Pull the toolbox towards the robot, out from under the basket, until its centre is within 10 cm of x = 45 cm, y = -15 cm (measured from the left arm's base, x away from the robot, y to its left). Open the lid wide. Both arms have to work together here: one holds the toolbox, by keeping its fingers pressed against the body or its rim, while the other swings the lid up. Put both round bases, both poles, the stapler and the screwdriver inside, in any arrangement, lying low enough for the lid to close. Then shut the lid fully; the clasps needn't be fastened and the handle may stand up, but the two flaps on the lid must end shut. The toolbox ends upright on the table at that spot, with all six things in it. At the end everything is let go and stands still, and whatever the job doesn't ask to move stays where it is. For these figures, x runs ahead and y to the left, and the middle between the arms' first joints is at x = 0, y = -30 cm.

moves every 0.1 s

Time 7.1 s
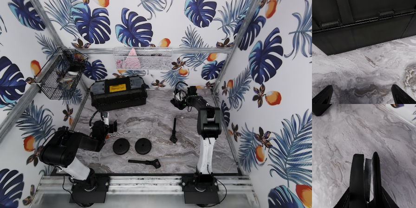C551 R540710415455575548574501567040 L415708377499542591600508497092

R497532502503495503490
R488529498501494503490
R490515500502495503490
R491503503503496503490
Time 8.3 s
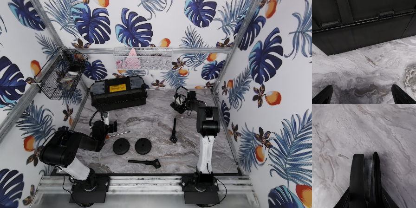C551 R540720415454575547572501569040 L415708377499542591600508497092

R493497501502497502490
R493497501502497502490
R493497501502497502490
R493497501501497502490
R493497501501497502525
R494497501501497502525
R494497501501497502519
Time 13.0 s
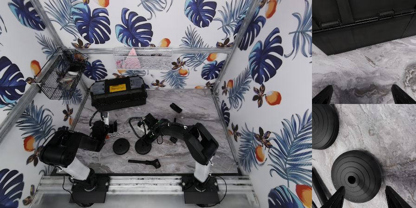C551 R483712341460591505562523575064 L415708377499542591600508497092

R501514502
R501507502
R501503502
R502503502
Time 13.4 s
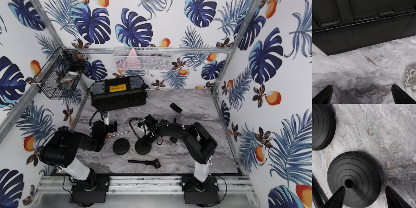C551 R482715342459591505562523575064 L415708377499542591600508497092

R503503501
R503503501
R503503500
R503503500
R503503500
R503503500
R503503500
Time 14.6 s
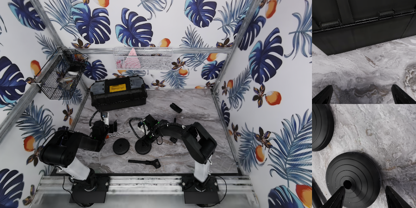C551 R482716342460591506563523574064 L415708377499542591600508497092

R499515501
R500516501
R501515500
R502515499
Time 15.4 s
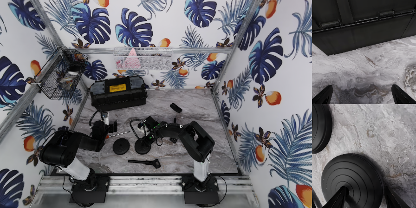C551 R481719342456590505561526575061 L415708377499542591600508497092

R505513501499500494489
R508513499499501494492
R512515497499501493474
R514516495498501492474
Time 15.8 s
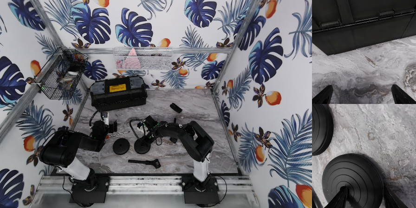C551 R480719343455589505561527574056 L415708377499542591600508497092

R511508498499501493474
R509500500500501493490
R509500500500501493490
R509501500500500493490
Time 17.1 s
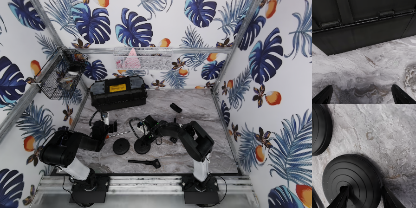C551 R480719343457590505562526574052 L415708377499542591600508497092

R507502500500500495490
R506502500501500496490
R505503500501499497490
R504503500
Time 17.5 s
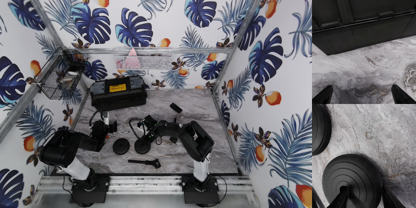C551 R481718343458591505563525573052 L415708377499542591600508497092

R504503500
R504503500
R504503500
R504503500
R504503500
R504503500
R504503500
R504503500
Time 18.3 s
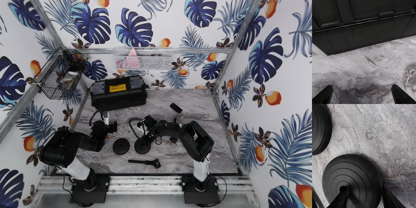C551 R481718343458591505562525574052 L415708377499542591600508497092

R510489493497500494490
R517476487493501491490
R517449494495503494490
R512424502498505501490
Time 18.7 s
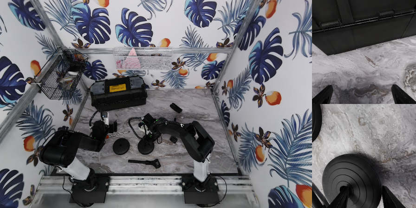C551 R487714342472596502566518573052 L415708377499542591600508497092

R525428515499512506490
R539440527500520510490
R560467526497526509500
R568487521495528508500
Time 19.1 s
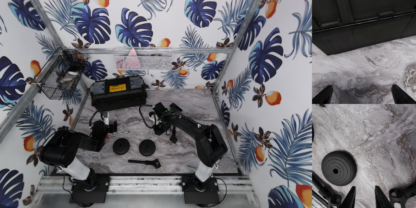C551 R505700351474596509580516558031 L415708377499542591600508497092

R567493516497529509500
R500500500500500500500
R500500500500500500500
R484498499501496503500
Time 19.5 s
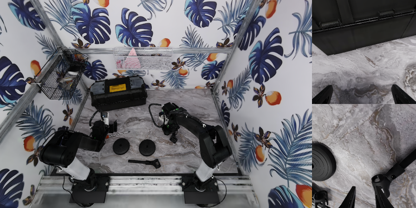C551 R517703351483598507586511551031 L415708377499542591600508497092

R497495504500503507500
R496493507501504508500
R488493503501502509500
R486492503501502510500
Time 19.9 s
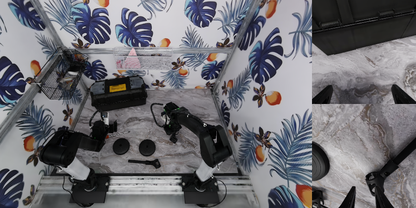C551 R520704351486599508587509548031 L415708377499542591600508497092

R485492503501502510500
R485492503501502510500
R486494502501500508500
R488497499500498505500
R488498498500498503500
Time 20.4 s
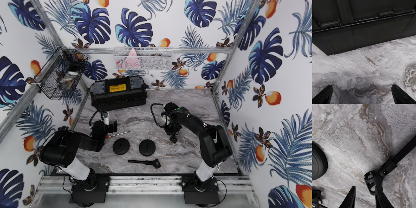C551 R521704351488599507587507549031 L415708377499542591600508497092

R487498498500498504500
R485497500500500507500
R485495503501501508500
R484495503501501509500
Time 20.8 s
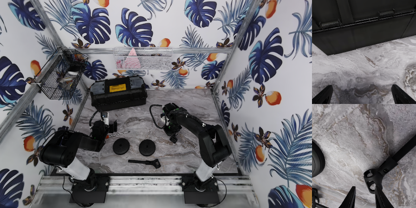C551 R521705350491599506586504551031 L415708377499542591600508497092

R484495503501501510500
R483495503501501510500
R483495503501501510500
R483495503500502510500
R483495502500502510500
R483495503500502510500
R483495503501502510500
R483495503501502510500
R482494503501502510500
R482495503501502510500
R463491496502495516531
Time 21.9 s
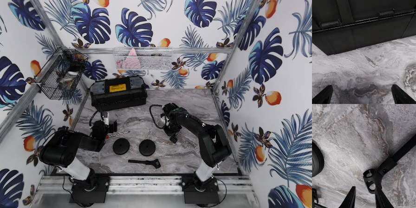C551 R521705350492599507585503552038 L415708377499542591600508497092

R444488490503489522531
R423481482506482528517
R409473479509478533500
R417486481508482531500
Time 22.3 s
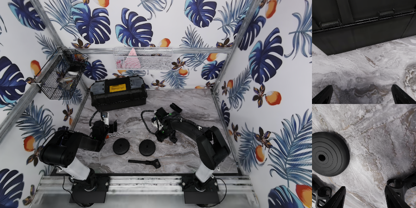C551 R505705343480598506573511567062 L415708377499542591600508497092

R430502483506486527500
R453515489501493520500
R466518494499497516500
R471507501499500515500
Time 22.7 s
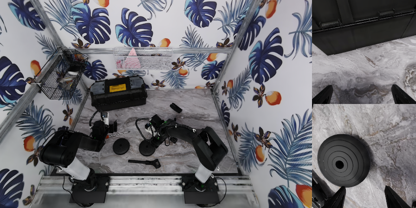C551 R498713338473596506566514574062 L415708377499542591600508497092

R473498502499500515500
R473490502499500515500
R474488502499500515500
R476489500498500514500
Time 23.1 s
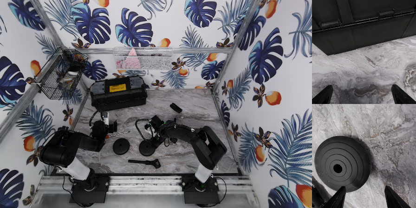C551 R497714338472596507565514575062 L415708377499542591600508497092

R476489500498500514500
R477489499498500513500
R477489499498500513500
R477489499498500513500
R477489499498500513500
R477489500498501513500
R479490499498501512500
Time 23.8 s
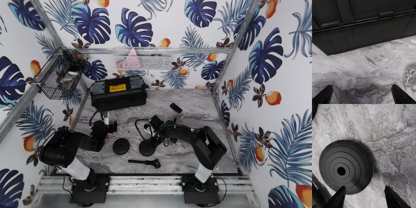C551 R495714339469595507565516575062 L415708377499542591600508497092

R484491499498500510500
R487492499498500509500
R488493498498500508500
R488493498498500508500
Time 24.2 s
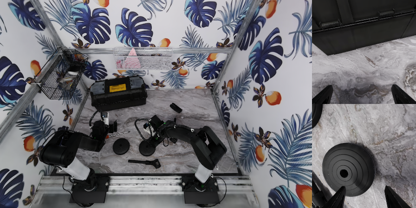C551 R494713339467594507565517574062 L415708377499542591600508497092

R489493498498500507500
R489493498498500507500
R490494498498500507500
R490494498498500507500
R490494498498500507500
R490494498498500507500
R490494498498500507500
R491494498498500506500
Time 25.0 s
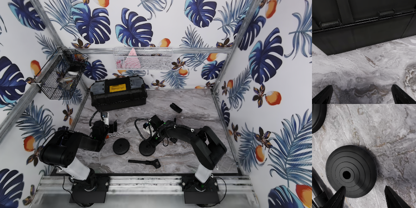C551 R492713339464593506564520574062 L415708377499542591600508497092

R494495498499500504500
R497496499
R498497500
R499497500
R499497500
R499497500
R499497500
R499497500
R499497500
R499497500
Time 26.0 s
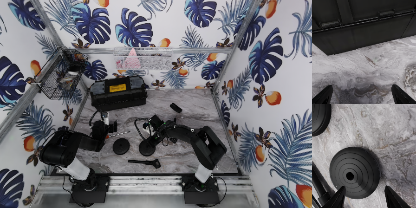C551 R491712338462592505564522574062 L415708377499542591600508497092

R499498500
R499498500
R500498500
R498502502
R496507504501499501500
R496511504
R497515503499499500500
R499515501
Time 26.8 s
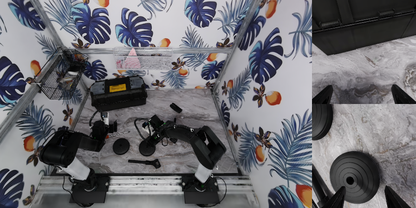C551 R490712340460591507563523574062 L415708377499542591600508497092

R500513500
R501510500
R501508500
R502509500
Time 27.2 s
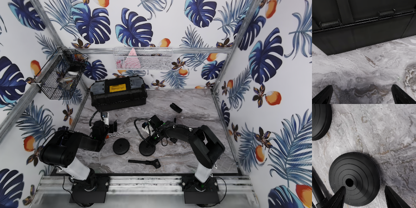C551 R489714340459591506563523574062 L415708377499542591600508497092

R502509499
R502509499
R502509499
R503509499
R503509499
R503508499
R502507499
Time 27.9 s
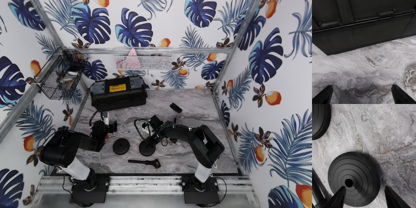C551 R490714340460591506563523574062 L415708377499542591600508497092

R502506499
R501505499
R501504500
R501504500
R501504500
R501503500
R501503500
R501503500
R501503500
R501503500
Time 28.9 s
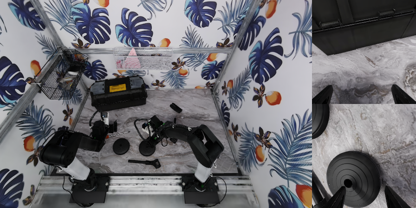C551 R490715339460592505563523574062 L415708377499542591600508497092

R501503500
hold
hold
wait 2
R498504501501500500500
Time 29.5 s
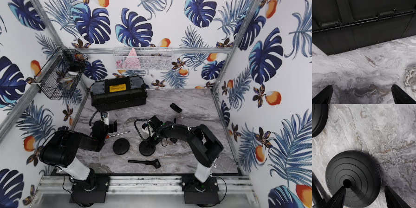C551 R490716339461592505563523574062 L415708377499542591600508497092

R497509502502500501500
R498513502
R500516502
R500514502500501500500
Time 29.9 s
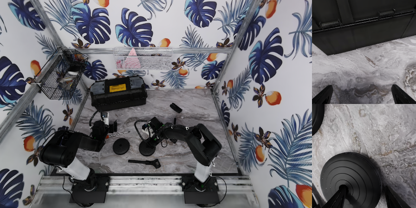C551 R489719340459591505562524575062 L415708377499542591600508497092

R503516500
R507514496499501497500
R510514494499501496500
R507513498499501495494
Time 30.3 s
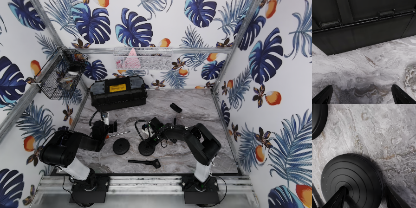C551 R488719340456590505561526575061 L415708377499542591600508497092

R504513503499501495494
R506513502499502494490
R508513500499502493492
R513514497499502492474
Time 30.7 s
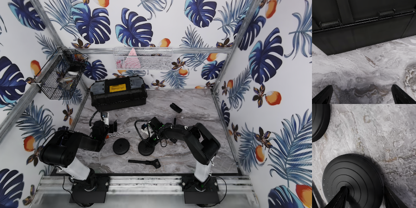C551 R487719340455589504560527575057 L415708377499542591600508497092

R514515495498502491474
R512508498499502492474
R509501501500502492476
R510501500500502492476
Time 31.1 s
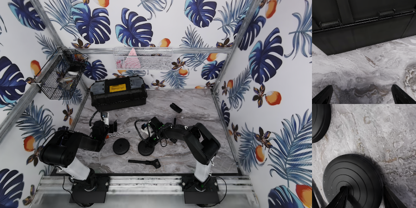C551 R487719340454589504560528575054 L415708377499542591600508497092

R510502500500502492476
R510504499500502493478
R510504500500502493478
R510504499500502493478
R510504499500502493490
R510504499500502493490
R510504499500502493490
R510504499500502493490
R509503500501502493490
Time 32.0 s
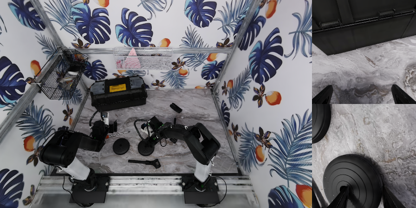C551 R486718340455589504561527575052 L415708377499542591600508497092

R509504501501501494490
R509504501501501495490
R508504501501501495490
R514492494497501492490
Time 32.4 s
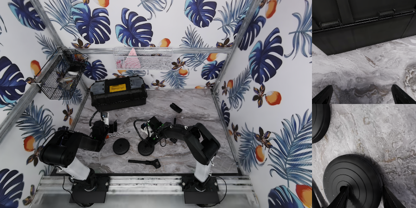C551 R487718340457590504562526574052 L415708377499542591600508497092

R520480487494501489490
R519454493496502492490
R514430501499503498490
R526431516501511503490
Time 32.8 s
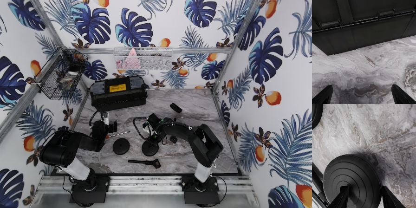C551 R493709339470595501567521571052 L415708377499542591600508497092

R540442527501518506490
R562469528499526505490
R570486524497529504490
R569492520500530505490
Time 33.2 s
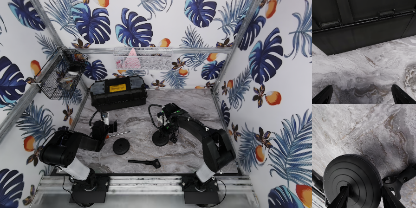C551 R515701348472596508585520549052 L415708377499542591600508497092

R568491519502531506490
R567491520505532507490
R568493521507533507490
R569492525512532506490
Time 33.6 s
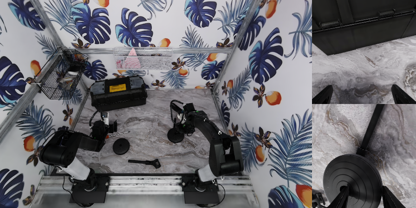C551 R541703351478596516597520515052 L415708377499542591600508497092

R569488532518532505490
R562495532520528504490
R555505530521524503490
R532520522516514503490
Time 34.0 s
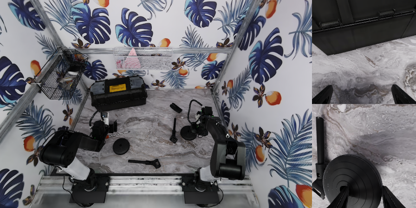C551 R563708354486595529597518485052 L415708377499542591600508497092

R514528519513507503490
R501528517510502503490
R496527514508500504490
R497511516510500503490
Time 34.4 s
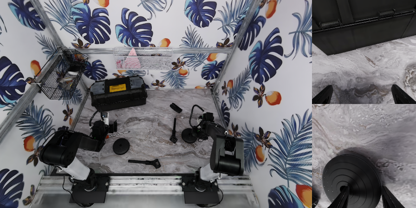C551 R565718354485594532596521482051 L415708377499542591600508497092

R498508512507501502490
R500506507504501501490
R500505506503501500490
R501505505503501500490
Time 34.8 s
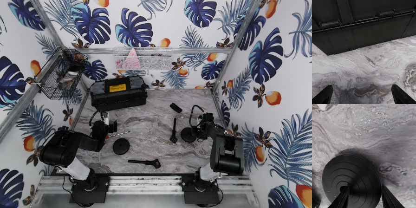C551 R564718356484593534596523482050 L415708377499542591600508497092

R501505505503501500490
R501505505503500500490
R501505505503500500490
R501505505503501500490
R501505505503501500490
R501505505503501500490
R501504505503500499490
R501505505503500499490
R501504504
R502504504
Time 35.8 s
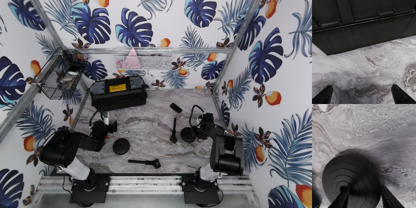C551 R564718356484592535595524482050 L415708377499542591600508497092

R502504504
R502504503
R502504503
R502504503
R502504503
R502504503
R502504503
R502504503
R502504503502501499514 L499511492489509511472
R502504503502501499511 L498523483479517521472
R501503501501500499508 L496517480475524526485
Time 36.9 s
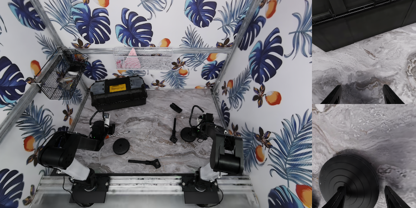C551 R565719356485592535596523482061 L414711375501551586598518488065

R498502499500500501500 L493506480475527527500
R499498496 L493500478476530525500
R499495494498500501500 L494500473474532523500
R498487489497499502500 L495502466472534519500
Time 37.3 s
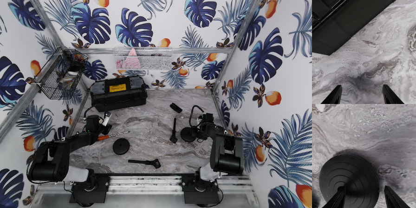C551 R565719356485593535596522482060 L410708373506567574585536461065

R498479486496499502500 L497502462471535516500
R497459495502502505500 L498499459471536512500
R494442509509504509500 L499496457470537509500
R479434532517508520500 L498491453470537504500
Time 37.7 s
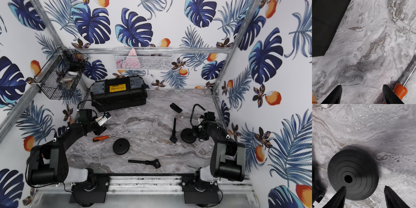C551 R565711353484593533595523479060 L406704367513584553563534430065

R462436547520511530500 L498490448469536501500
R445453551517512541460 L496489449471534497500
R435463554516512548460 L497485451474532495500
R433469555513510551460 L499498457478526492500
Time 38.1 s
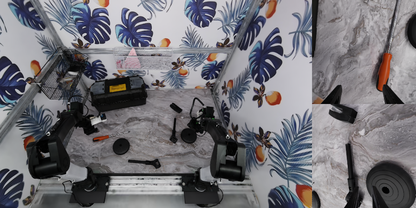C551 R552702365463580547579554470014 L400698359522593529539519410065

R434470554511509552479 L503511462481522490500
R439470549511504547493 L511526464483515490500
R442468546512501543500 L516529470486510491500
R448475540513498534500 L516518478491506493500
